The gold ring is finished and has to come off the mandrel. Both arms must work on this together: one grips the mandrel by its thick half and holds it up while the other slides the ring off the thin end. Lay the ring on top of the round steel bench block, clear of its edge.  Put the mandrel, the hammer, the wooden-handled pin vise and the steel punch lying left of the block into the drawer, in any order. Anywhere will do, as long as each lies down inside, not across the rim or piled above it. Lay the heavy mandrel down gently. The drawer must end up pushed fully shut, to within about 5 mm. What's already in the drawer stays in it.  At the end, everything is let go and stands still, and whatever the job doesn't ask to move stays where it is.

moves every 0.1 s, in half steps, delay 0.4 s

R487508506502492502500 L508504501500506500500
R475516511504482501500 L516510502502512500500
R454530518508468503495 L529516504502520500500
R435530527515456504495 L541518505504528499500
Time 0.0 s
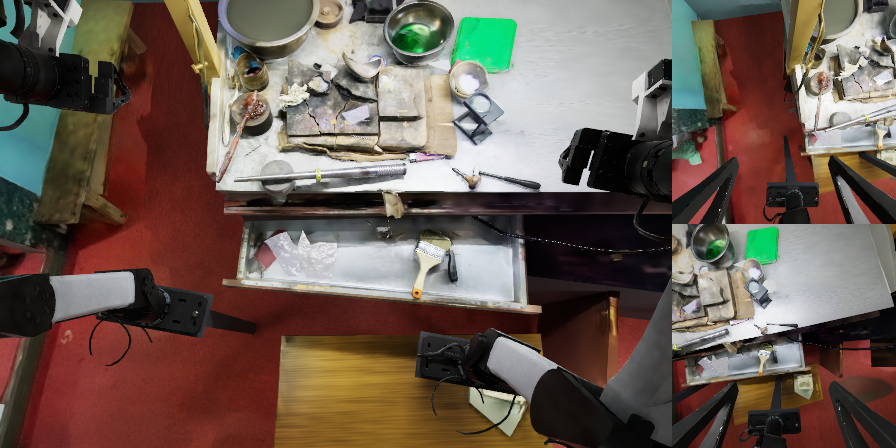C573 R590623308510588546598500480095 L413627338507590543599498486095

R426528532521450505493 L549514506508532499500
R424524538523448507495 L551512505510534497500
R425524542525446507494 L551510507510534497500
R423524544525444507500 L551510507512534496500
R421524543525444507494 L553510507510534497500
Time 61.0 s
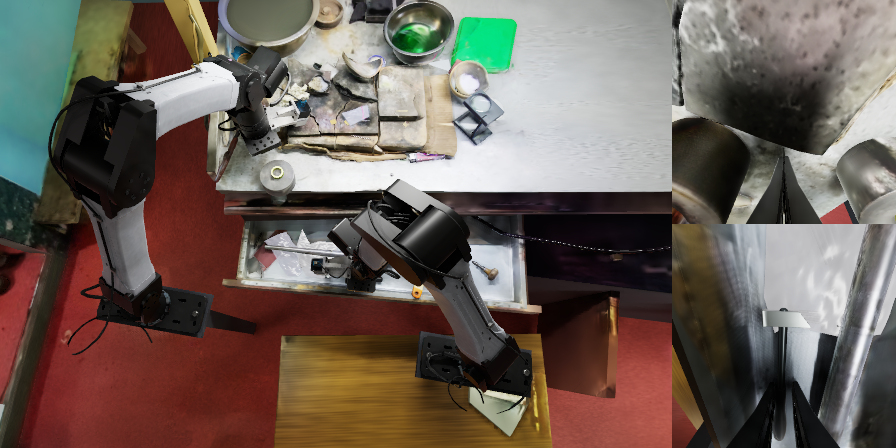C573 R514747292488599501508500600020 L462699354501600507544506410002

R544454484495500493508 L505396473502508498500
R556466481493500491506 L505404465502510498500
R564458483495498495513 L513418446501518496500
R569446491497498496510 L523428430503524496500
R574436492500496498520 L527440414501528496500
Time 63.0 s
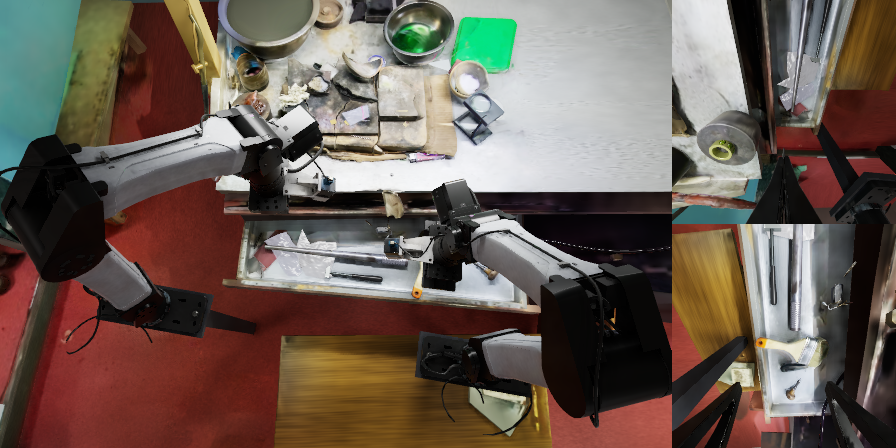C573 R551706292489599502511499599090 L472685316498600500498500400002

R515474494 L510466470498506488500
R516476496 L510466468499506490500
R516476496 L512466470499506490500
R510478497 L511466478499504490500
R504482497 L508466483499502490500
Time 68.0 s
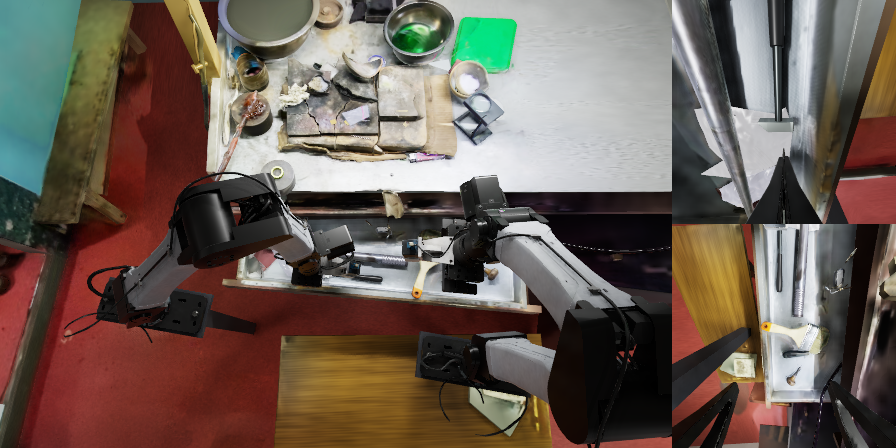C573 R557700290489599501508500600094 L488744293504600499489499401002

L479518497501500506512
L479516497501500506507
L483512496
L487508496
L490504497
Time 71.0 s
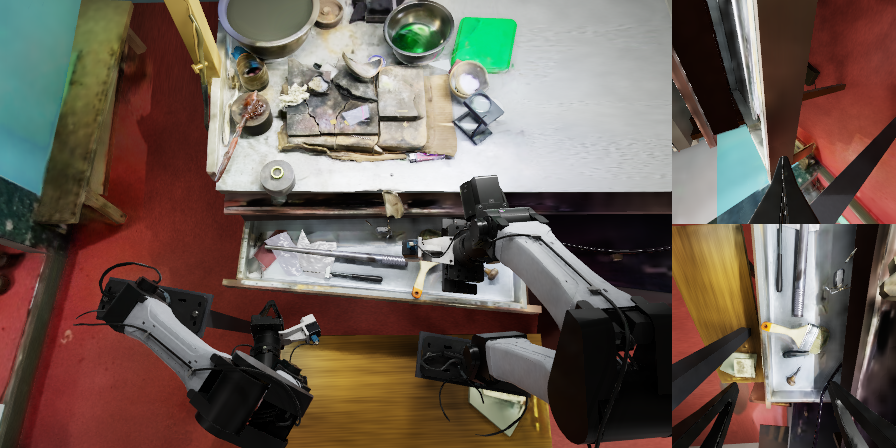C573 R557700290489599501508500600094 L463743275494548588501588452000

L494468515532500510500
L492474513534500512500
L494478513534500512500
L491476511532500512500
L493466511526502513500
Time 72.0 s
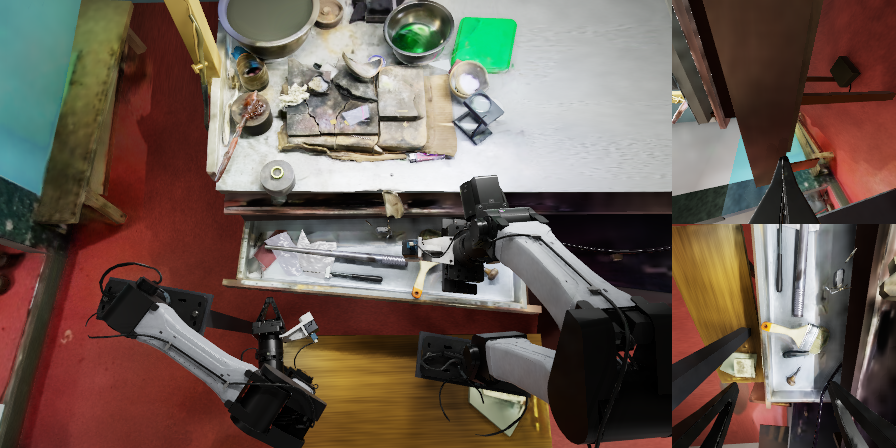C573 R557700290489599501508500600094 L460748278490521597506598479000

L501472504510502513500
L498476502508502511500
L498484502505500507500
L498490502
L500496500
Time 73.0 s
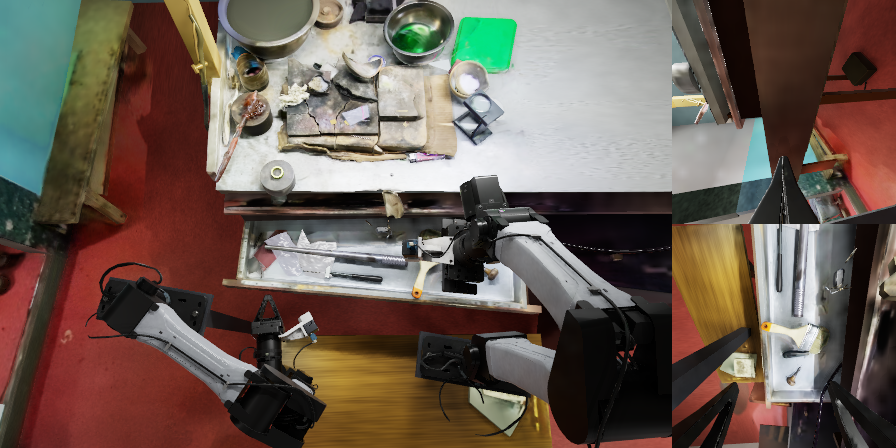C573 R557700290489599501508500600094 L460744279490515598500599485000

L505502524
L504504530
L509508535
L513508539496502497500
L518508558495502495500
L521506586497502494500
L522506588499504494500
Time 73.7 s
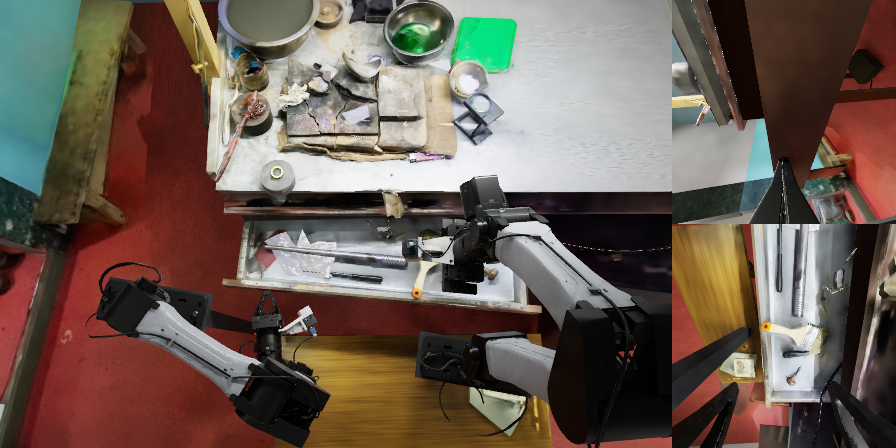C573 R557700290489599501508500600094 L460743283489513599499599487000

L524506594501508496500
L526504593501510496500
L527504581499510494500
L529502585501508492500
L532502587503506492500
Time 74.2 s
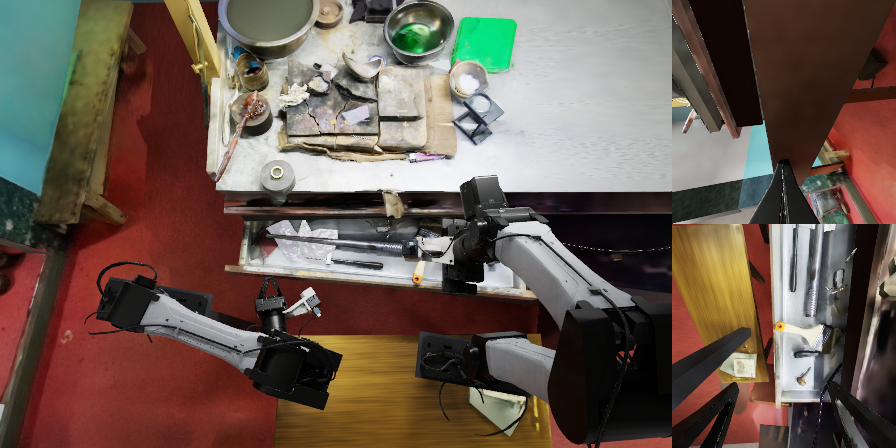C573 R557700290489599501508500600094 L460743295483515597499599485000

L531500581503506492500
L532500574505504489500
L533500564507504489500
L531500548509504489500
L532500544508502487500
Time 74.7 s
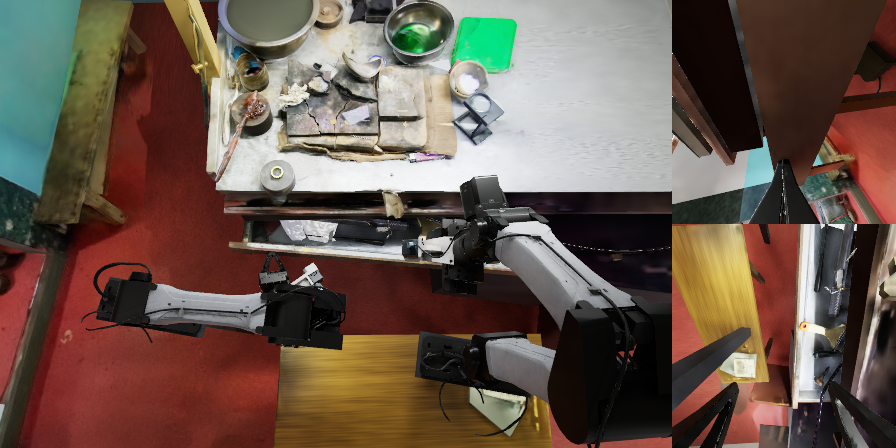C573 R557700290489599501508500600094 L462743309483518597498598482000

L532500542506498483500
L532498542505496479500
L533498538503494477500
L533496536503494475500
L531496534503496475500
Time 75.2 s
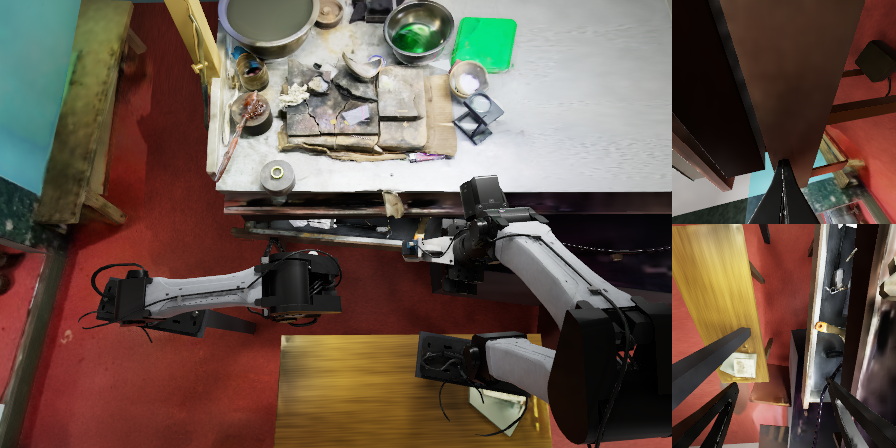C573 R557700290489599501508500600094 L462743316487516598492598483000

L529496535503496475500
L529496537503494475500
L529496537505494473500
L528496531505494473500
L528496531504492469500
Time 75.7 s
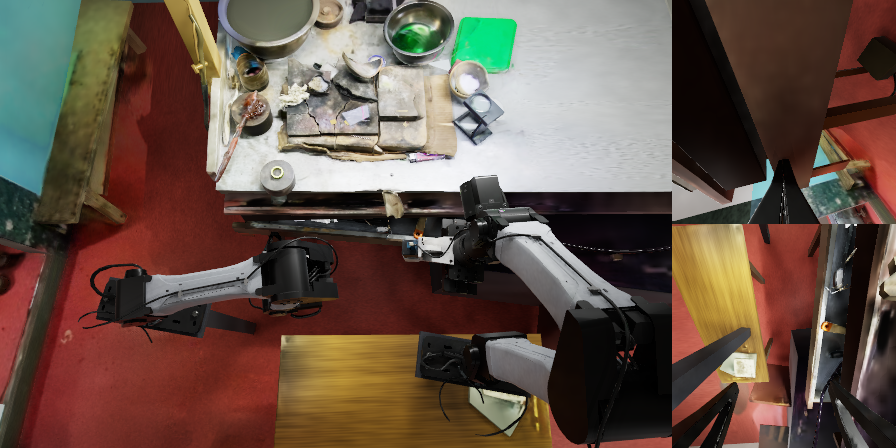C573 R557700290489599501508500600094 L462743320487516598490598483000

L528496531504492465500
L528496531503492463500
L528496531503490463500
L528496531503490463500
L528496531503490463500
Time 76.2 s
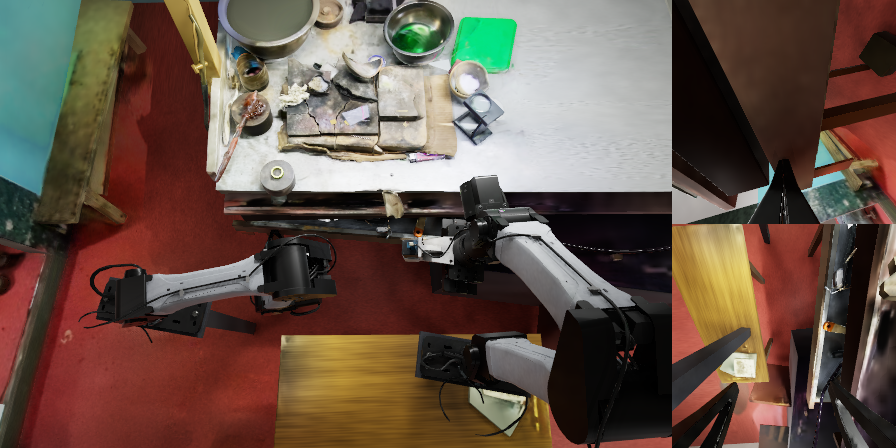C573 R557700290489599501508500600094 L462743320488515598485597483000

L528496531503490463500
L528496531503490463500
L528496531503490463500
L528496531503490463500
L530496530503490463500
L528496531503490461500
L500500500500500500500
hold
L499500492
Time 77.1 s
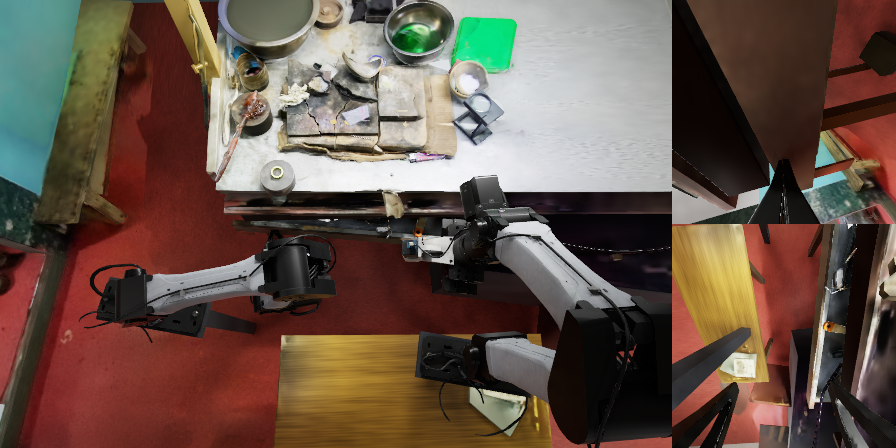C573 R557700290489599501508500600094 L462743320488515598484597483000

L505498493501498492500
L507496495503498490500
L512492498502500486500
L518490500502500484500
L520490501504502483500
L522490501504502483500
L522490501504502483500
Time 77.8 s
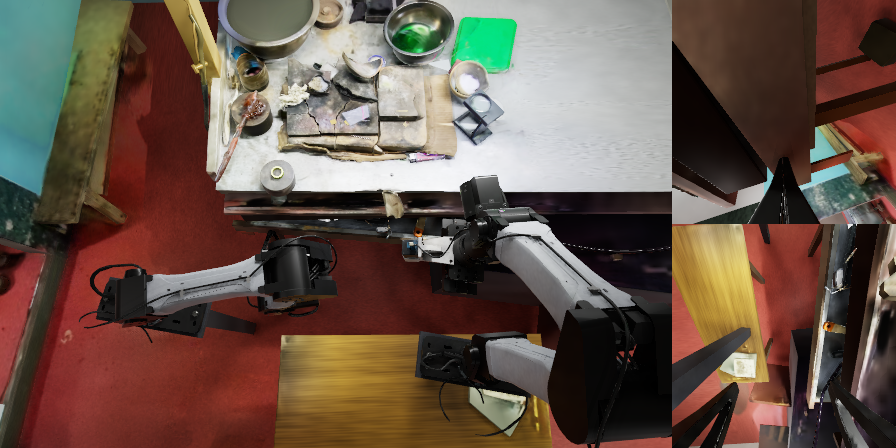C573 R557700290489599501508500600094 L460744320486515598479596482000

L518492502502500488500
L512494502501500492500
L506496501
hold
hold
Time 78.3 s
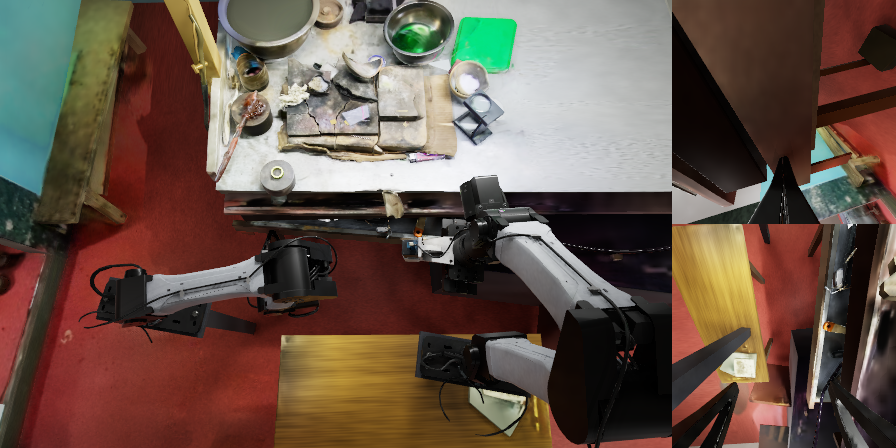C573 R557700290489599501508500600094 L461744320487515598483597483000

hold
L495498474
L494498450
L488488427499500506516
L473478415499498508516
L453476434498494514510
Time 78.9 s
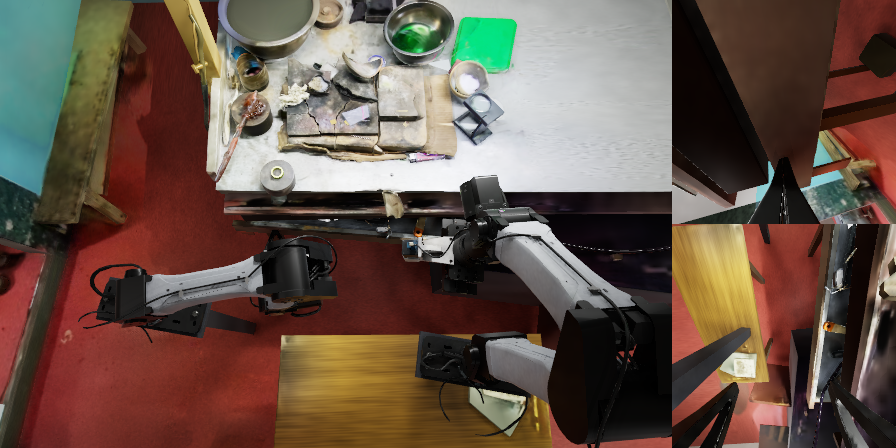C573 R557700290489599501508500600094 L462743319487515598486598483000

L437468434501490520540
L430464443501488522540
L430462457503486522522
L438468474503486520500
L449472480504486518539
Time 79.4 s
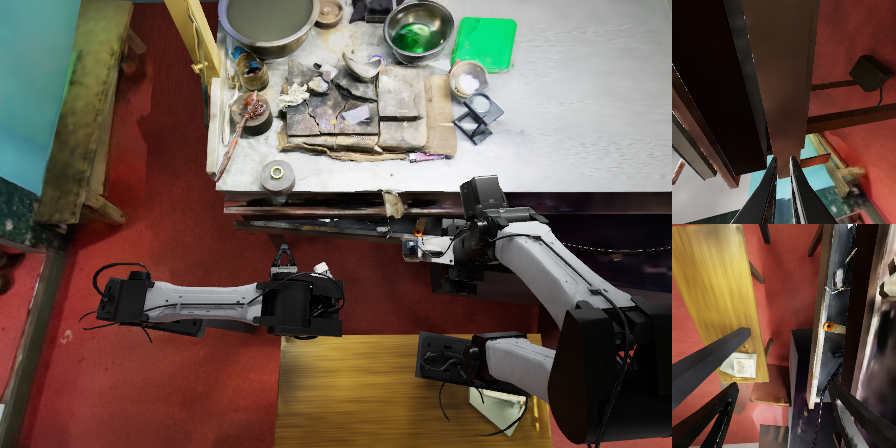C573 R557700290489599501508500600094 L469742306495517598493598483035

L457476483504488518538
L464478485504488516519
L468480484502490516500
L470482486502490516500
L474482487502492516500
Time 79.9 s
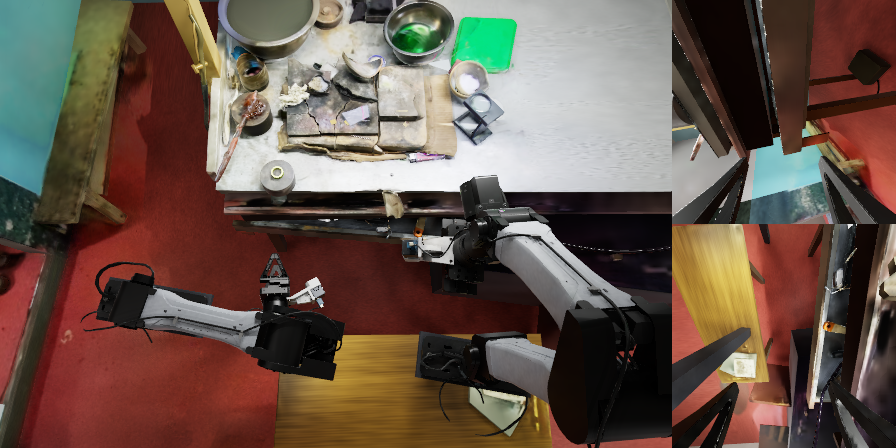C573 R557700290489599501508500600094 L464738299492516598491598483093

L476480487504492516500
L478480489504492514500
L481482494504492514500
L482484498504492514500
L482484500504492514500
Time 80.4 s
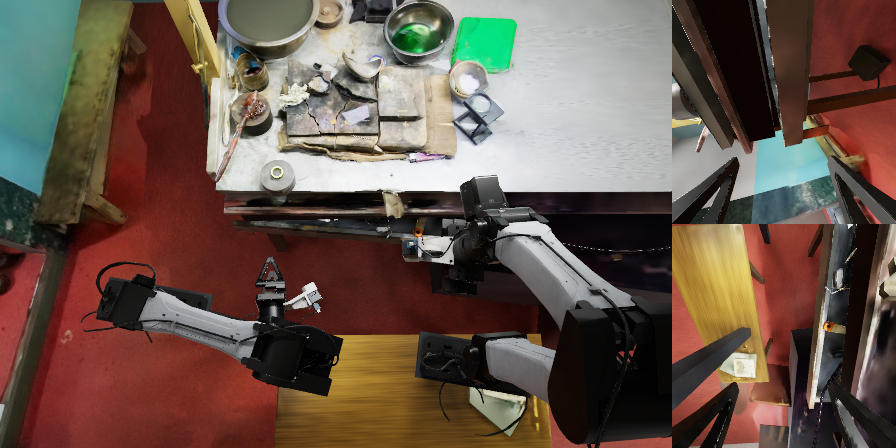C573 R557700290489599501508500600094 L462737296491517598490598483094

L484484500504492514500
L484486500504494514500
L484486502504494512500
L486490502501496510500
L490492501501498508500
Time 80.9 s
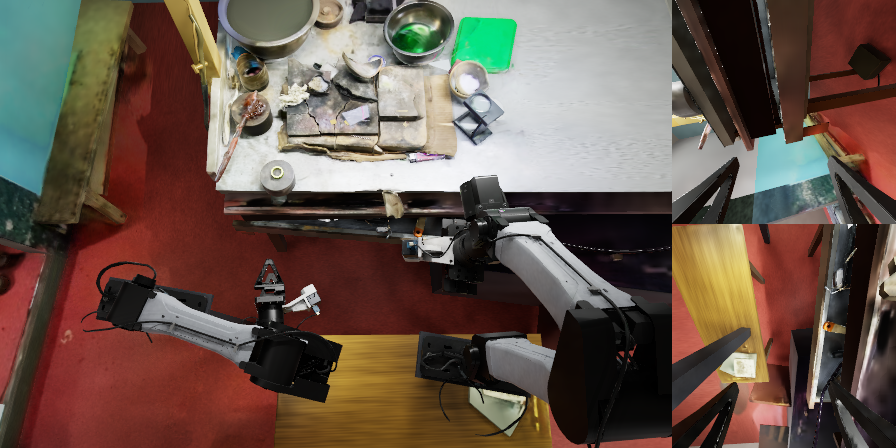C573 R557700290489599501508500600094 L462736295490516598490598483094

L494496501
L496498501
hold
hold
hold
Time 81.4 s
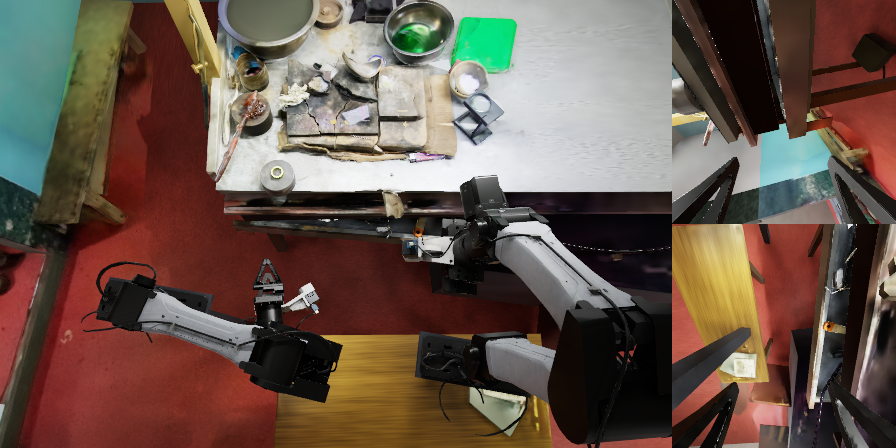C573 R557700290489599501508500600094 L460735295487515598486598483094

hold
hold
hold
hold
hold
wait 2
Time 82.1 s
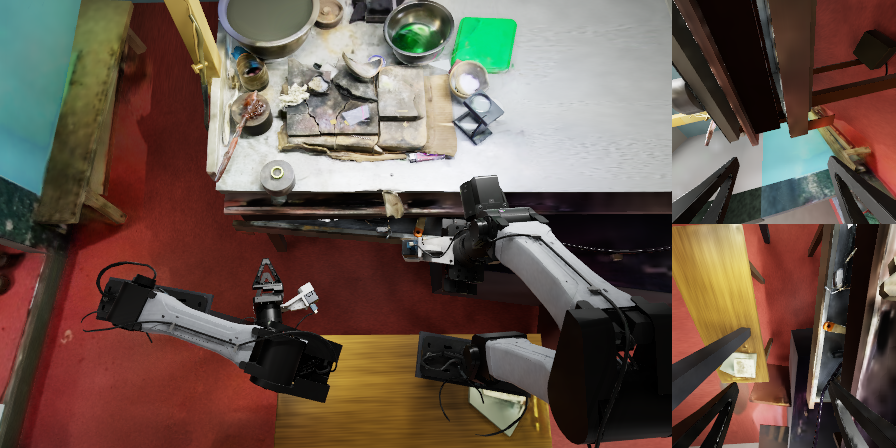C573 R557700290489599501508500600094 L460734295487515598485597483094

hold
hold
hold
hold
hold
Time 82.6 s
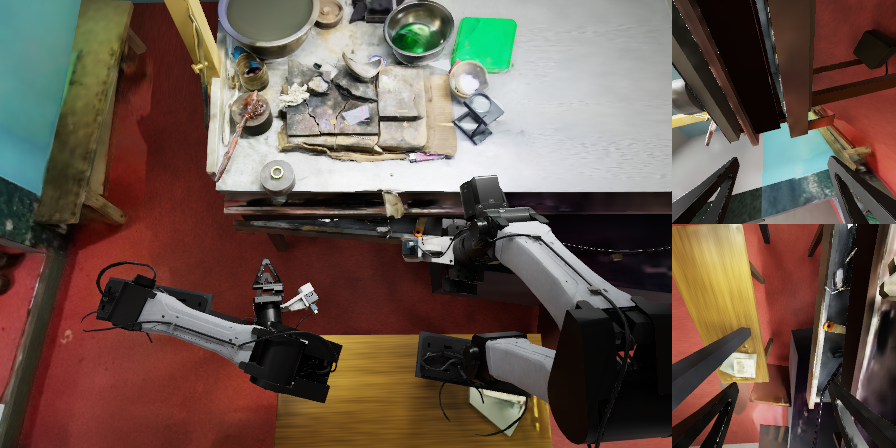C573 R557700290489599501508500600094 L460734295487515598484597483094

hold
hold
hold
hold
hold
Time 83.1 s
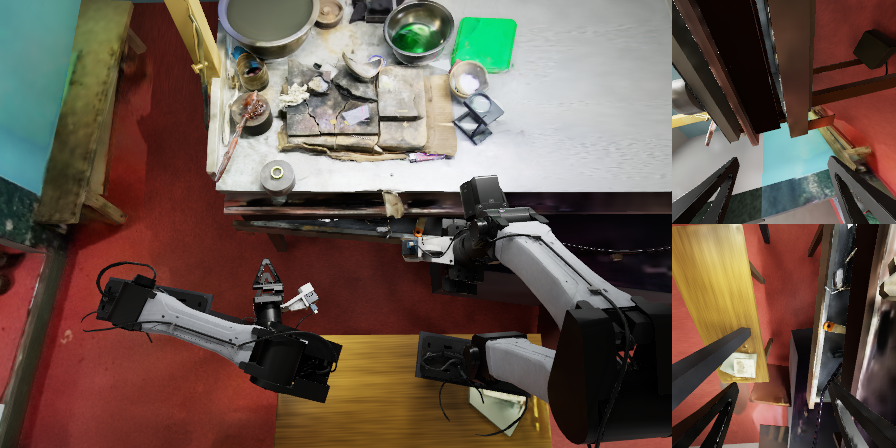C573 R557700290489599501508500600094 L460734295487515598484597483094

done
